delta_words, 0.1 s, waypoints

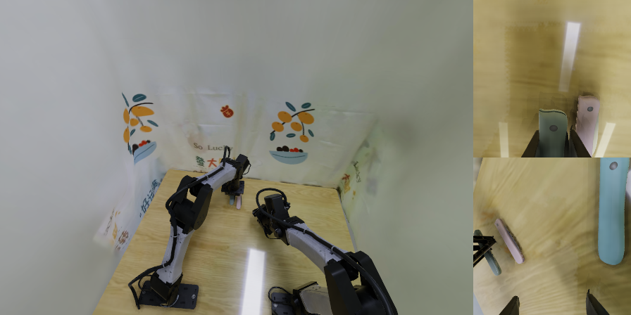R 112 776 355, -29 81 51, 57 58 -59, 55. L -1 806 482, 1 99 11, 100 0 -9, 23. Camera 838, 2 74 67, 100 -2 0

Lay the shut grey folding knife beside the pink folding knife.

R right 10 up 4 away 10 tipnear 2 ccw 1 tipright 3 open 1 L left 4 down 12 near 5 tipnear 1 close 11
